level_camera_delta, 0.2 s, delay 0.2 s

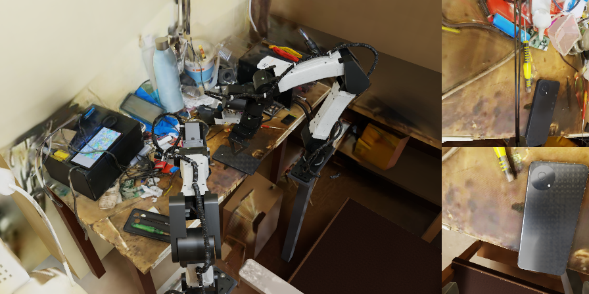R 64 916 859, -24 97 -6, 40 15 90, 93. L -80 896 753, -7 80 60, 22 -57 79, 1. Camera 1040, 0 74 68, 100 0 0

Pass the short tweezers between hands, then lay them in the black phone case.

R505542523519511497501 L439557387443503513499
